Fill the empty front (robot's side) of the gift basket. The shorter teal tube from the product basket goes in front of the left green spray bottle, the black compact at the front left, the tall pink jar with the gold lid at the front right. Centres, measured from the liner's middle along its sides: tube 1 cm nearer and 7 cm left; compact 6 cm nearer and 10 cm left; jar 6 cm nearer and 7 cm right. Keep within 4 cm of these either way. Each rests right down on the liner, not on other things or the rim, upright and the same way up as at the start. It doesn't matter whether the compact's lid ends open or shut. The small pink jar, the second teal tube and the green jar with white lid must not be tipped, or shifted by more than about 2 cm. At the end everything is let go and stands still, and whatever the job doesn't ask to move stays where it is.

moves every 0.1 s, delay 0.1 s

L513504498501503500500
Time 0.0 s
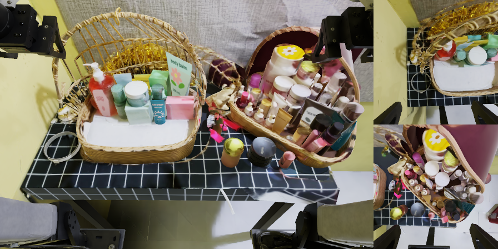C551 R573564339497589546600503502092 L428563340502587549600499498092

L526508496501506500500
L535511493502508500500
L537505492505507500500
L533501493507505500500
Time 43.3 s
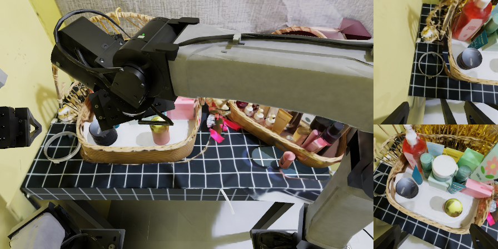C551 R472586329475576560592499539092 L415589314495580560599499510073

hold
hold
hold
hold
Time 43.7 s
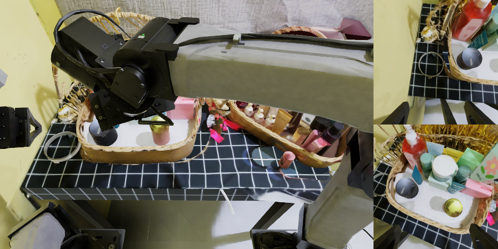C551 R472586329475576560592499539092 L415589314495580560599499510073

hold
hold
hold
hold
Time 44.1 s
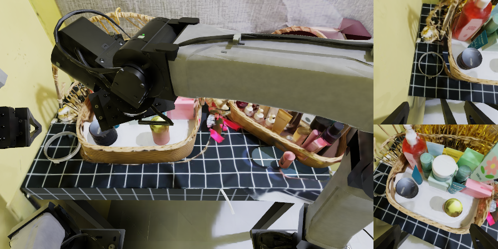C551 R472586329475576560592499539092 L415589314495580560599499510073

done
